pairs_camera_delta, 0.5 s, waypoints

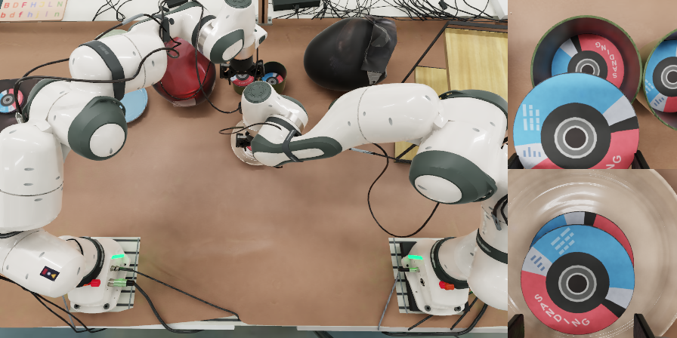R 16 -73 1072, 3 33 94, 100 -5 -1, 89. L -40 -308 1076, 0 30 95, 100 -3 1, 87. Camera 1038, -2 -32 -95

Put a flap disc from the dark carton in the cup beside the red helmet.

R: position x=+0 y=+7 z=+15 rotation rx=+0.4 ry=-0.5 rz=+0.3 | L: position x=+6 y=-35 z=+38 rotation rx=+0.5 ry=+0.4 rz=+0.5 grip=-16
